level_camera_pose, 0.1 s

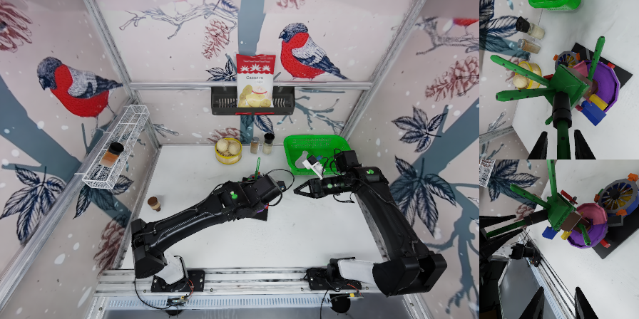R 222 618 372, -82 55 14, 54 69 48, 30. L 51 614 371, 15 70 70, 34 63 -70, 24. Camera 901, 0 76 65, 100 -1 0
R556655343418555514554569548030 L513654343515570570534563430024

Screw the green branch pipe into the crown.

R555655343418555514554569548030 L513654343516570570580532449023
